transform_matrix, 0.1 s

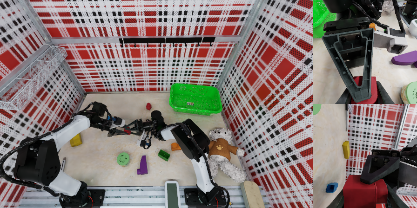R 304 98 146, -19 98 -2, -13 -1 99, 51. L 300 106 151, -2 -87 -50, -99 9 -12, 31. Camera -52 -69 805, 64 0 -77, -1 -100 -1
right matrix: -0.974 -0.127 -0.189 0.304 -0.190 -0.006 0.982 0.098 -0.126 0.992 -0.018 0.146; gripper: 0.051
left matrix: -0.154 -0.988 -0.017 0.300 -0.493 0.092 -0.865 0.106 0.856 -0.125 -0.501 0.151; gripper: 0.031

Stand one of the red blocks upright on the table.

right matrix: -0.975 -0.127 -0.183 0.305 -0.184 -0.004 0.983 0.098 -0.126 0.992 -0.019 0.146; gripper: 0.016
left matrix: -0.147 -0.989 -0.021 0.300 -0.493 0.092 -0.865 0.106 0.858 -0.116 -0.501 0.150; gripper: 0.000
